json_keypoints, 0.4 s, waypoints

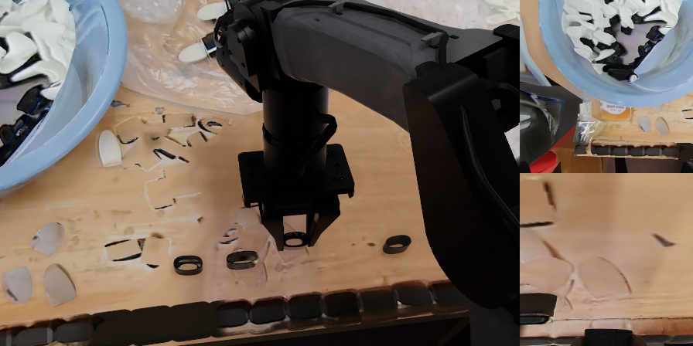R 257 -88 45, -38 -2 -93, 1 -100 2, 28. L 274 282 310, 44 2 -90, 3 -100 -1, 92. Camera 2 3 699, 45 -9 -89, -11 -99 4
{"right": {"points": [302.0, -85.3, 156.1, 256.5, -63.7, 44.5, 256.8, -112.0, 45.6]}, "left": {"points": [220.6, 279.2, 417.5, 275.1, 225.6, 309.4, 272.1, 337.5, 310.4]}}

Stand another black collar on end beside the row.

{"right": {"points": [302.3, -85.5, 134.7, 253.5, -67.8, 25.0, 253.6, -104.7, 25.1]}, "left": {"points": [220.6, 279.2, 417.6, 275.1, 225.5, 309.5, 272.2, 337.5, 310.5]}}
